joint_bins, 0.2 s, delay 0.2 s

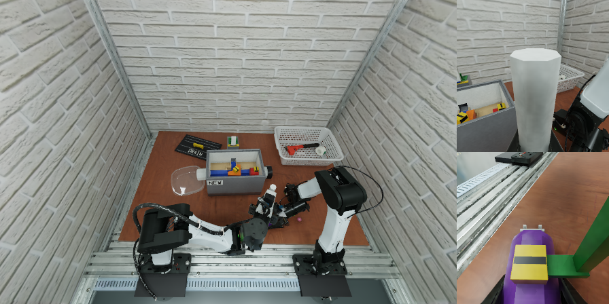R joints 12 111 38 -35 -64 -110, 165 -117 19, -31 85 -41, 94 34 0, 50. L joints -84 99 47 54 -59 2, 187 -94 240, 91 -42 2, -42 -91 0, 20. Camera -140 71 865, 65 -1 -76, 0 -100 2

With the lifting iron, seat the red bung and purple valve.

127 128 128 128 129 128 164 128 129 128 131 127 129 17
